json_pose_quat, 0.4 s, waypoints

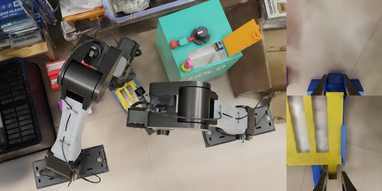R 97 -27 28, 17 4 -99, 33 -94 2, 26. L 257 59 20, 7 2 -100, 33 -94 0, 28. Camera -8 36 1157, 16 -4 -99, -23 -97 0
{"right": {"position": [0.097, -0.027, 0.028], "rotation": [0.004, -0.982, -0.168, -0.086], "gripper": 0.026}, "left": {"position": [0.257, 0.059, 0.020], "rotation": [0.005, -0.985, -0.169, -0.035], "gripper": 0.028}}

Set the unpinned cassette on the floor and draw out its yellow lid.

{"right": {"position": [0.100, -0.024, 0.018], "rotation": [0.008, -0.982, -0.163, -0.099], "gripper": 0.025}, "left": {"gripper": 0.000}}
